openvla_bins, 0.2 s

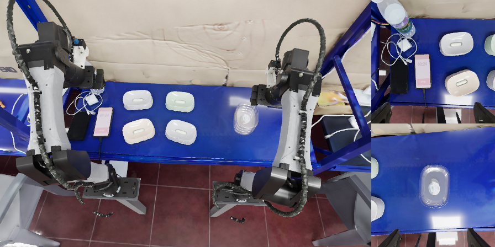R 269 -79 729, -2 7 100, 100 10 1, 76. L -322 -134 700, -1 5 100, 100 2 1, 93. Camera 848, 2 -48 -88

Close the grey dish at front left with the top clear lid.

131 137 141 128 133 138 203 128 128 128 128 128 128 255
